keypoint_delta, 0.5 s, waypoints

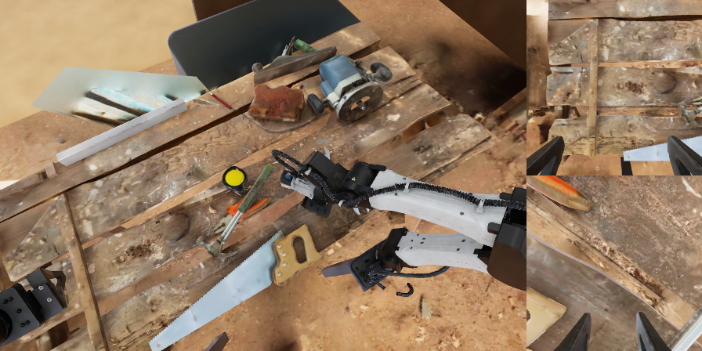R 129 719 229, -23 96 18, 40 -8 91, 41. L -373 464 -9, -24 86 44, 87 0 49, 94. Camera 784, 0 92 38, 100 0 0

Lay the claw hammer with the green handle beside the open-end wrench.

R352494428564513517458482516
